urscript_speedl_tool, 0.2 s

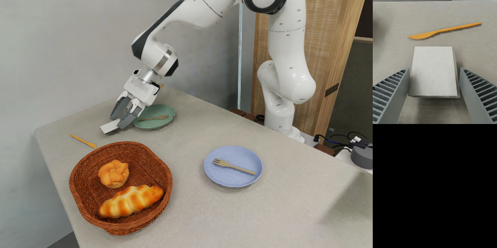R -341 473 772, -66 58 -49, -60 -1 80, 72. Camera 514, -6 56 83, 99 11 0

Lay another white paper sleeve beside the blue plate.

speedl(in_tool([0.002, 0.002, 0.000, 0.00, -0.01, 0.01]), a=5)
rq_move(57)
